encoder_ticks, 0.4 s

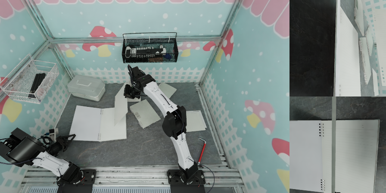R joints 34 126 131 -63 -21 38, 415 44 221, 21 58 -79, 8 -82 -57, 1. L joints 64 98 34 -53 70 47, 211 378 72, 78 -55 -31, 7 -42 91, 2. Camera -130 -79 882, 64 1 -77, 0 -100 -1
2429,3485,3540,1333,1807,2485,1,2772,3163,2437,1441,2840,2582,2

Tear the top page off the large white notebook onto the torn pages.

2404,3279,3226,1523,1860,2573,0,2751,2986,2417,1503,2815,2423,0
